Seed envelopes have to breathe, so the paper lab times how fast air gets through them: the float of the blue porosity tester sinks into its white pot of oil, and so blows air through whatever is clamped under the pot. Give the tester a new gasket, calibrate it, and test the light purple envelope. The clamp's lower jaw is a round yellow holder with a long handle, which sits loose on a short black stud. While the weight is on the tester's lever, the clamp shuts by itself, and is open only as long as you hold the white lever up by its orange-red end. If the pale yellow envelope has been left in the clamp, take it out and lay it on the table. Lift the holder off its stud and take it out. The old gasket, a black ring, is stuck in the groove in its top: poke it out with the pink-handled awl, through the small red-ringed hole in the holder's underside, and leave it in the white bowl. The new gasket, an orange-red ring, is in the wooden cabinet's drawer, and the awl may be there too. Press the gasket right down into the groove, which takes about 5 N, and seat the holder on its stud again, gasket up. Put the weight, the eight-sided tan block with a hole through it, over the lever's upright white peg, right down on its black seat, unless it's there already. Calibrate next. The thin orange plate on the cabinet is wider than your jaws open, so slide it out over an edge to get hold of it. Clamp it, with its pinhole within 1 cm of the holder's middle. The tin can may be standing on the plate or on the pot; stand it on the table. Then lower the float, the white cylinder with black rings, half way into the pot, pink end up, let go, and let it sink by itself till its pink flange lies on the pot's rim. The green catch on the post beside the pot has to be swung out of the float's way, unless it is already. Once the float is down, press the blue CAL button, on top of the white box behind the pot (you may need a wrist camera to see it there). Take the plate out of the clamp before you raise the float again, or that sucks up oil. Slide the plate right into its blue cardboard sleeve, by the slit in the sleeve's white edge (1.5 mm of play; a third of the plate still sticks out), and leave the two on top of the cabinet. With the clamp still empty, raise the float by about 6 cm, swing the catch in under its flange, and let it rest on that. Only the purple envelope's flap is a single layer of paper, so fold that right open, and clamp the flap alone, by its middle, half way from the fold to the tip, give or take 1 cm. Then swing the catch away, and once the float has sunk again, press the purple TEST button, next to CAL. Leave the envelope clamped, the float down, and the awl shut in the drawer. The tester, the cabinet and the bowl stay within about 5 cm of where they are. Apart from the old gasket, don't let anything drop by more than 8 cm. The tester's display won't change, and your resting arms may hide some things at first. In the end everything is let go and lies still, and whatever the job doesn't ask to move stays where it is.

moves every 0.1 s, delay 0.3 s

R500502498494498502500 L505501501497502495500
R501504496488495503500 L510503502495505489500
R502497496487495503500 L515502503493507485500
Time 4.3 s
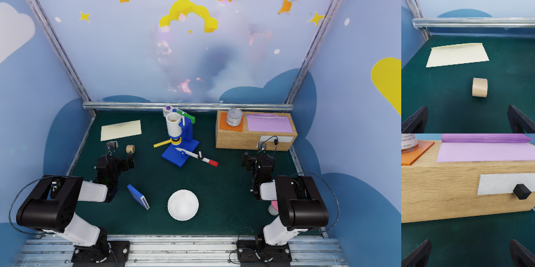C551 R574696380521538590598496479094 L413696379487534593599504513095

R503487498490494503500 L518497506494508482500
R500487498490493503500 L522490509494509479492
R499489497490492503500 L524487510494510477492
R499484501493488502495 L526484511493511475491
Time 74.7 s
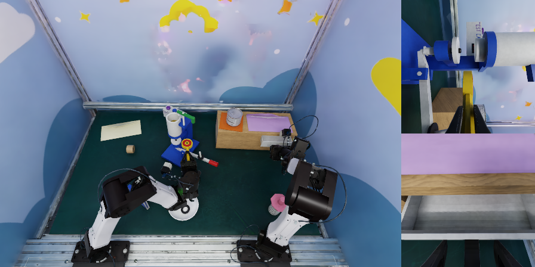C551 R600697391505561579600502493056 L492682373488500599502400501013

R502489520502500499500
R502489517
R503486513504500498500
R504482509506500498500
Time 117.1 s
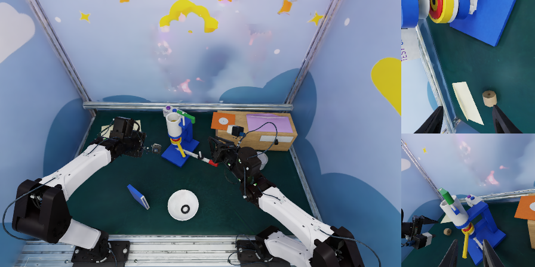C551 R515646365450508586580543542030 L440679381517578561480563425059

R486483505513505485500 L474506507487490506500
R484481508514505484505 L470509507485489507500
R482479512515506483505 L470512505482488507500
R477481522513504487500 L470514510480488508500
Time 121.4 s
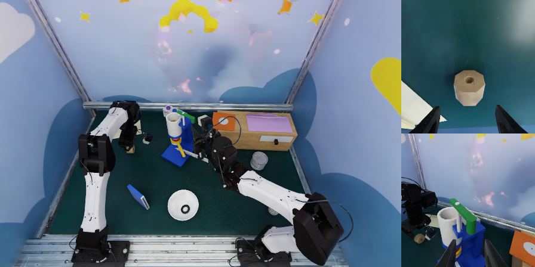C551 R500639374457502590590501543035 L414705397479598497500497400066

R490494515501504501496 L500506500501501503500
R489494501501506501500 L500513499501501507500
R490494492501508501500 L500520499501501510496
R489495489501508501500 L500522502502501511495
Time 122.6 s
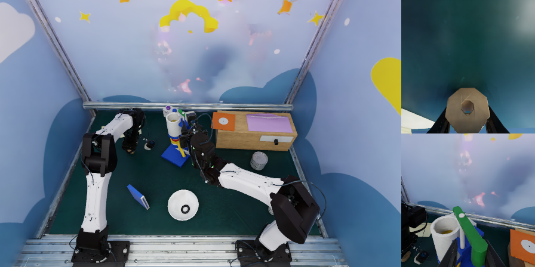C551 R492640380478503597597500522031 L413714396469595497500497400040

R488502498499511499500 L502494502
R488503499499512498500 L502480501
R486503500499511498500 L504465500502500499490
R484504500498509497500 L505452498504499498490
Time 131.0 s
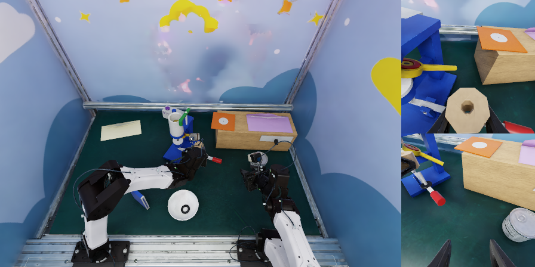C551 R554683353470549582594501534046 L506683378524538589597486479040

L500497500
L500497500
hold
hold
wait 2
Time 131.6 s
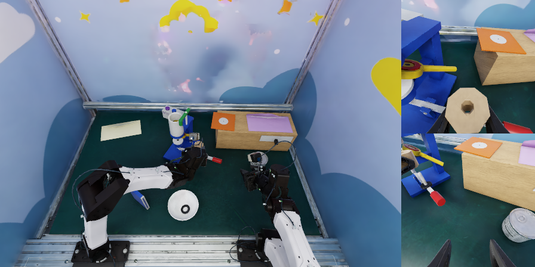C551 R554683353470548582594501534046 L506683378524538589597486479040

L496494488501503501490
L492488475501506503490
L493488477501506503490
L489486476501509503490
L482492477501511505490
L477500477499510506490
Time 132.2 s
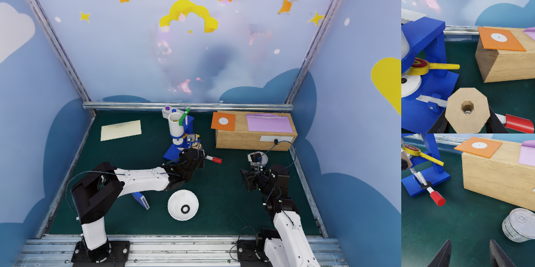C551 R554683353470548582594501534046 L504682376525538589597487479040

R500497503498500505500 L473502484500511506490
R499495506496501510500 L469503492500511505490
R499491509495501515500 L461507495500511506490
R498487509497501513500 L476506497500509504490
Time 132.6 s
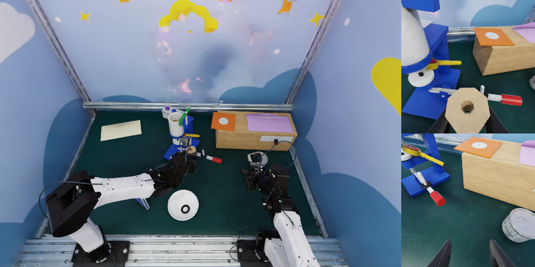C551 R554683353470548582594501534046 L497676366532538587595490469040

R497480511499500514500 L480504497501511503490
R496478512499500516500 L479504497501512503490
R497476514498500519500 L470507494501514504490
R497479511499500515500 L478504498501510503490
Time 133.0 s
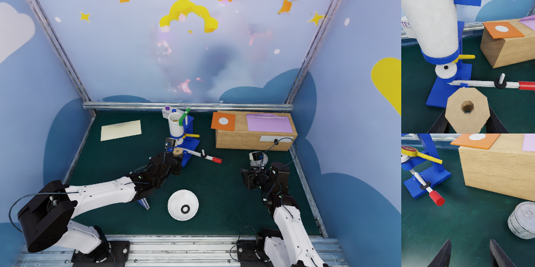C551 R554685354467552579594511532046 L483677365534540585594494465040

R496480510498499516500 L481505499501511502490
R496479510498500517500 L481510500501512502490
R497477513497500519500 L474516500500513503490
R497477514496500520500 L469516505501512502490
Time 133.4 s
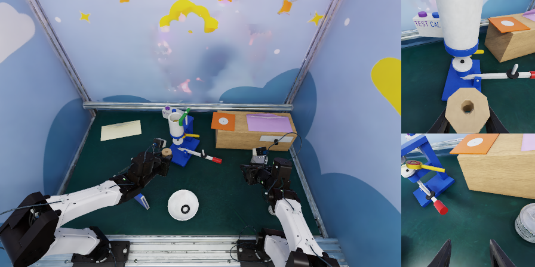C551 R553683357461550577592526530046 L471678365538541583591497459040

R496477514496500521500 L474513508502513501490
R496478513496500520500 L481511507503514499490
R496478513496500521500 L483512509503514499490
R497478513496500521500 L484516512503513499490
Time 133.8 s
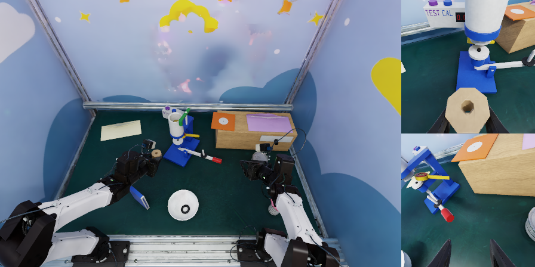C551 R553680360455548575588540527046 L460683366540544580590499456040

R497478513496500520500 L485520514502513499490
R497479513496500520506 L484523514502512499490
R497480513496500520506 L483522514502512498490
R498482514496500520500 L481521515503512498490
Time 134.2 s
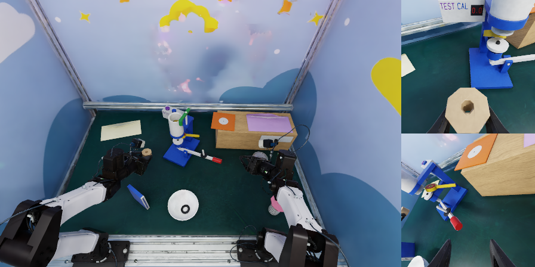C551 R552678363447543573578559521047 L447687370543544579588500452040

R499483511498500515500 L492513510503511498490
R498483512498500516500 L495513512504512497490
R498483514498500519500 L495514516505512497490
R498486513497500518500 L496515517505511497490
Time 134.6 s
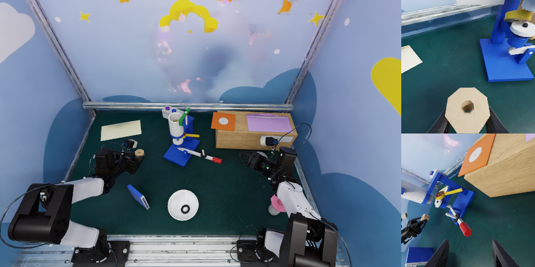C551 R551676366442539572568572516052 L437695374545546577587499450040

R498487514496500519507 L497518515505509498490
R498487514496501521507 L506517511505509498490
R497489515495501522507 L511518511505509497490
R497490514495500522500 L512519509505508497490
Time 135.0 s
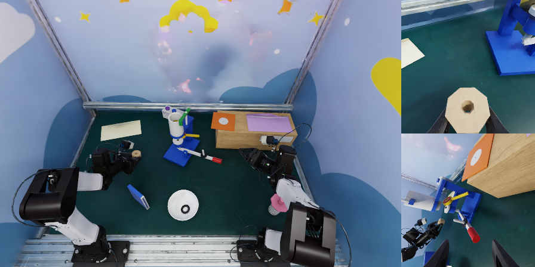C551 R550675370437532571554583510053 L430703378547546575585498448040

R497491509497499517500 L511512507505507497490
R498492507497499515500 L512510506505507497490
R497492506497499514500 L512509506504507497490
R497494506497499513500 L513512505503507497490
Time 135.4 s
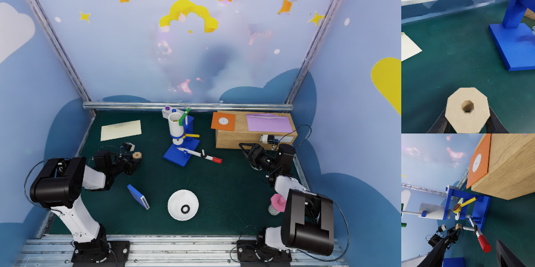C551 R550675374434524571538593504061 L430710380548546575584498447040

R497496504497499510500 L513511502502507497490
R496496504497499511505 L512510500501506497490
R496496505496499513505 L511509500501506497490
R496499505496499512500 L511510500501506497490
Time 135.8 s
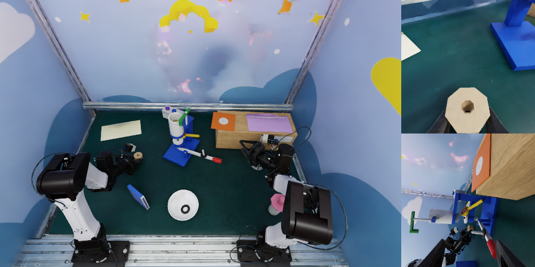C551 R550673377432518571527596501061 L430712382548544576584500446040

R496499506496499513500 L510512499500506497490
R496496507496499514500 L510513498500506497490
R497496506497499513500 L511511499500506497490
R498496504498499509500 L511509499500506497490
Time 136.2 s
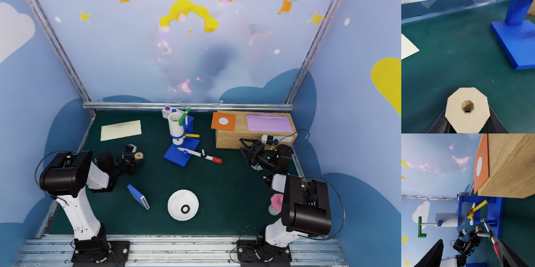C551 R550674379431513571515599496066 L431714383549543576584500446040

R498495501500499505500 L510507498500506497490
R498496500 L510505498501506497490
R498498500 L510506498500506497490
L510507497500506497490
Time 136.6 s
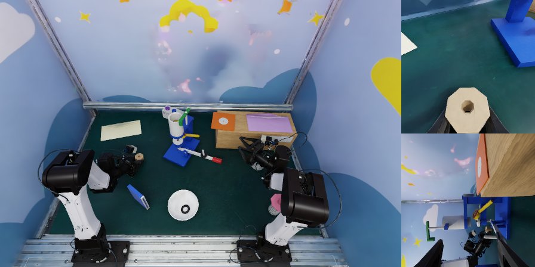C551 R549674381431508571504600493066 L431716383549543576584500446040

L509507497499505498490
R499502500 L507503497500504498490
L505503497499503499490
L503503497
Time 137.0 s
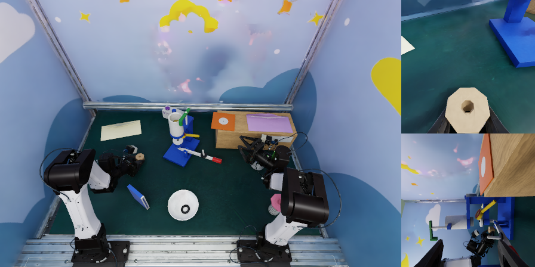C551 R549672381430507571503600493066 L432717383551542575583500444040

L501503498
L500503499
L499503499
L499503499
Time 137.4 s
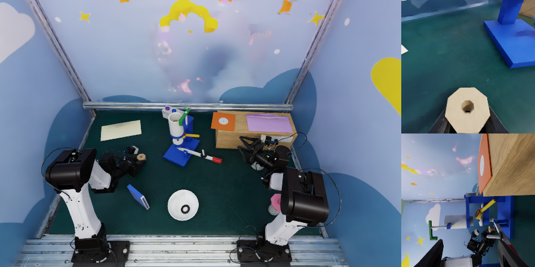C551 R549673381430507571502600493066 L433717382554541574581499441040

L499503499
L499502499
L499502499
L499502499
L499502499
L499502499
L499502499498499500523
L499502499498499500523
L499503499498499500516
L499504497
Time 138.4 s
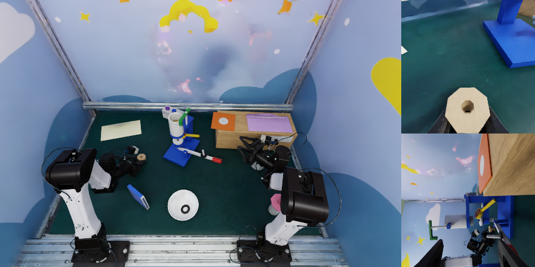C551 R549673380430507571502600493066 L433717382554541574581499441040

L499504497
L499504497
L498491495
L496478493
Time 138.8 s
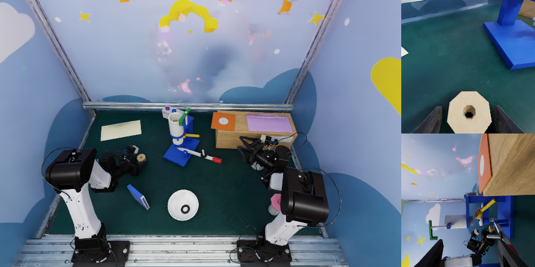C551 R549673380430507571502600493066 L433716383554540574581500441062

L495467492
L494465492
L496472489498500501500
L497478486496501501500
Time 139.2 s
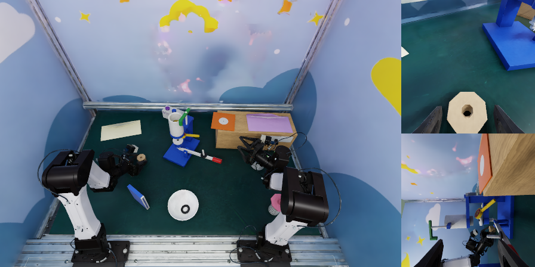C551 R549673380430507571502600493066 L433712382554541574581499441062

L502478485497502504500
L506477485498503507500
L516478484500506512496
L523479485502507517500
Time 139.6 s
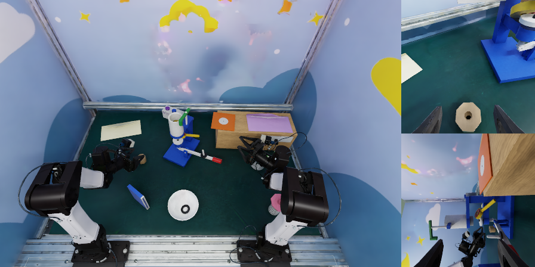C551 R549673381430507571502600493066 L433699381554539575581502441062

L528480486504508521494
L527481487506508524500
L525481488507507526495
L524481489507506526500
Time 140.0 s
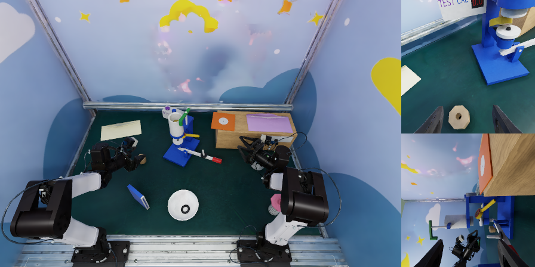C551 R549673381430507571503600493066 L439690376555542572575512435058

L523481490507506526500
L522481490508505527500
L523482492508505527494
L525482493508504527494
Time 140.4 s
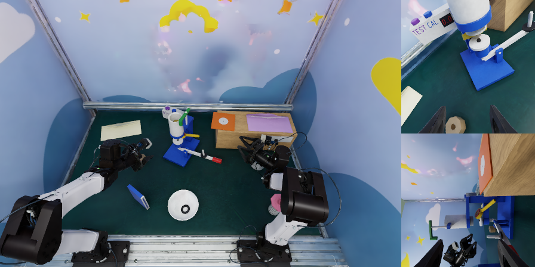C551 R549673381430507571503600493066 L450682371554548569561533428053

L527484499508503527494
L528486503507502527500
L517495506505499522500
L516502510503498522500
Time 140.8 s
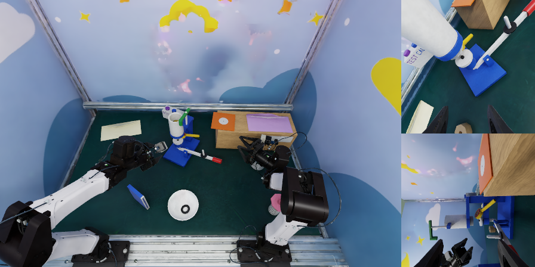C551 R549673381430507571503600493066 L462675367550554568543553427046

L520503512503497522500
L523500513504498520500
L528498513505498519492
L526500515505497520492
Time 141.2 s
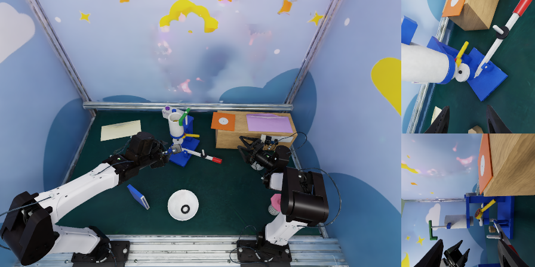C551 R549673381430507571503600493066 L472672368542560569527564428044

L528500517505497520500
L529501517504497520500
L528502517504497521500
L526501516504497520500
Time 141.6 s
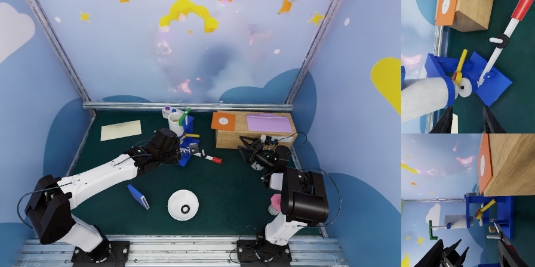C551 R549673381430507571503600493066 L485671371533563570513570430037

L525506518504498521494
L523510520503498523494
L515511517503498519500
L507517522502498518500
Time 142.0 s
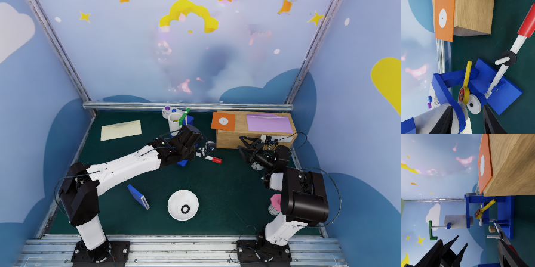C551 R549673381430507571503600493066 L498670376523565572500574433035

L500523526502498518500
L499524533503498516500
L496527534502499514500
L489526532501498511500
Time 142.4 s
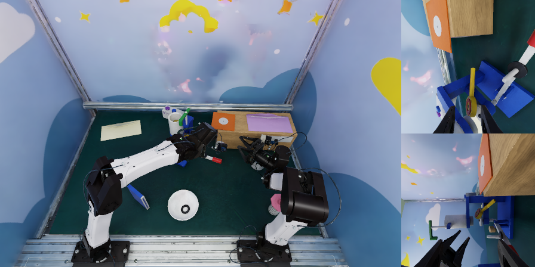C551 R549673381430507571503600493066 L505672381514566574487575435031

L489521531502498507500
L491518527503498504500
L494517525503498502500
L494517522503499501500
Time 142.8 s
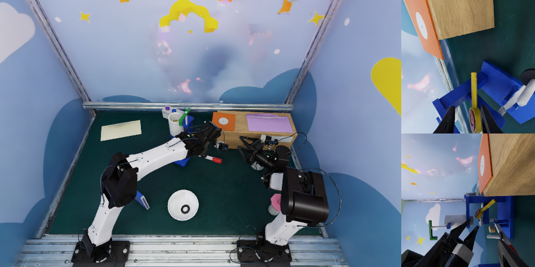C551 R549673381430507571503600493066 L506679388507567574479573435031

L493519520
L495516515
L495518512
L496520510
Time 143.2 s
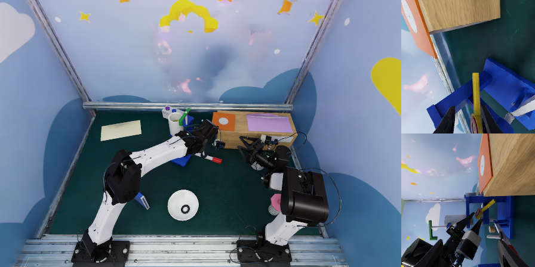C551 R549673381430507571503600493066 L503683395505566575477574436031

L494523510
L493523511
L493523510
L493522510
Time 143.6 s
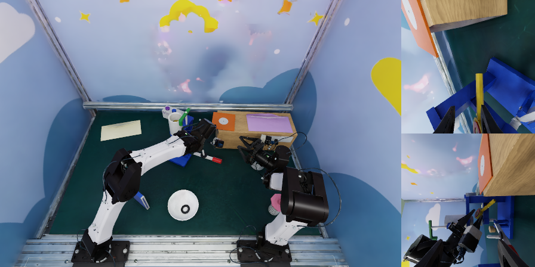C551 R549673381430507571503600493066 L503684397506565576477575437031

L494521509
L495519508
L496517506
L496516505
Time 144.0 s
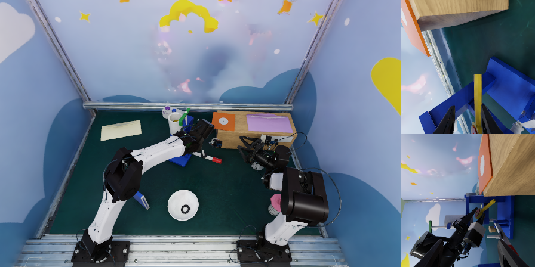C551 R549673381430507571503600493066 L501687399505565576477575437031

L496516504
L496516504499498502500
L496516504499498502500
L496514503
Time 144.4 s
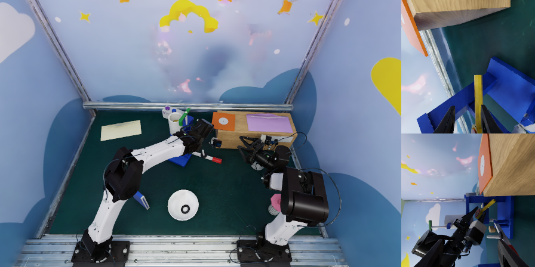C551 R549673381430507571503600493066 L501687400506565576477575438031

L497508502
L498501501
L500498501
L500498501
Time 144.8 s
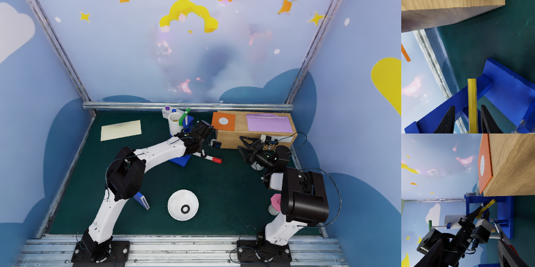C551 R549673381430507571503600493066 L500691401504566575477574437031

hold
hold
hold
hold
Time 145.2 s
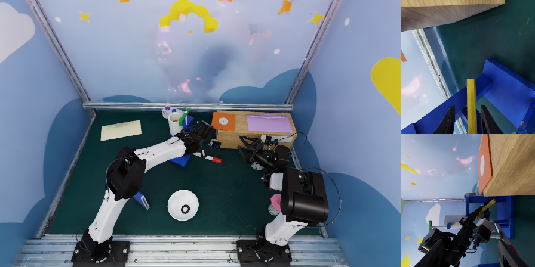C551 R549673381430507571503600493066 L500692401504566575477574437031

L499503503
L498507506
L498511508
L497514510501500501500
L498514510
L499513509
L500509507
L501508506
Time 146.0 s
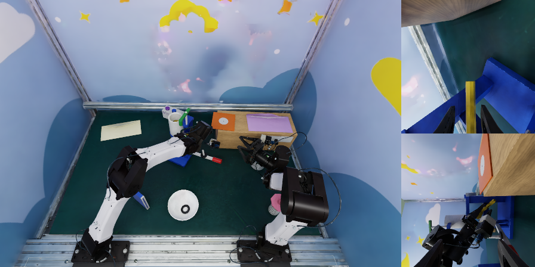C551 R549673381430507571503600493066 L499694403503565576478574437031

L502506507
L502505507
L503504508
L504501510
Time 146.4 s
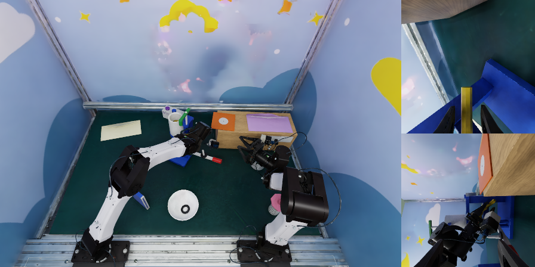C551 R549673381430507571503600493066 L498698405502565576478574437031

L505499510
L505497508
L505496506
L506494504
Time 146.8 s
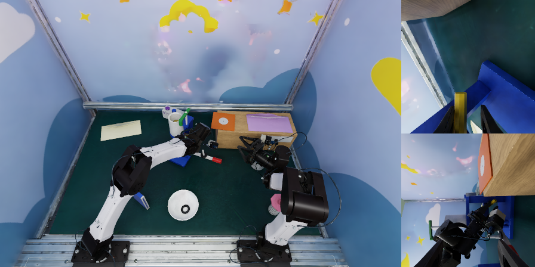C551 R549673381430507571503600493066 L498701407501566575477574436031

L506493504
L506494503
L506494503
L505495503
L504498502
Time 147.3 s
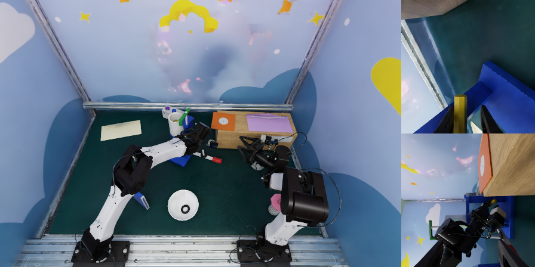C551 R549673381430507571503600493066 L498701408501565576477574437031

hold
L500502500
hold
hold
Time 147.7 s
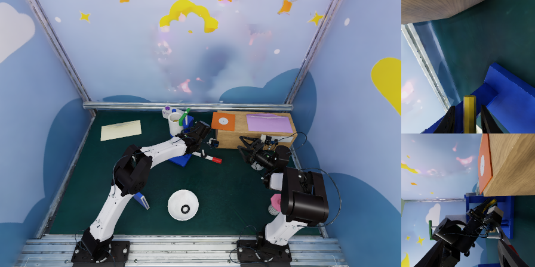C551 R549673381430507571503600493066 L499700409503564576477575438031

hold
L499501500
L500502501
L499503502500499500495
L500503502500499500495
L500502502
hold
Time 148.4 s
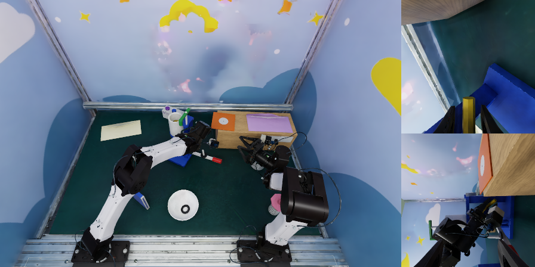C551 R549673381430507571503600493066 L499700409503565576477575438030

L501498501500500500474
L501498501500500500474
L500498501500500500487
L499499500500500500487
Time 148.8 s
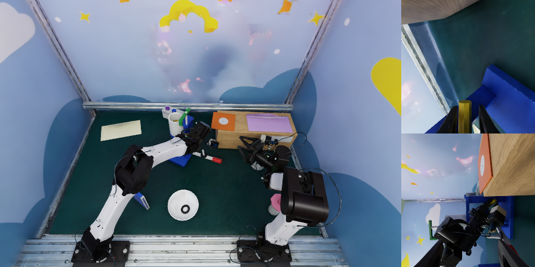C551 R549673381430507571503600493066 L499702409502565576476574437026

L499499500500500500487
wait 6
L500498500
L501497501501500499490
L501496501502500498490
L502495502503501497490
L503493502503501497490
L503493502504501497490
L503492501504501497490
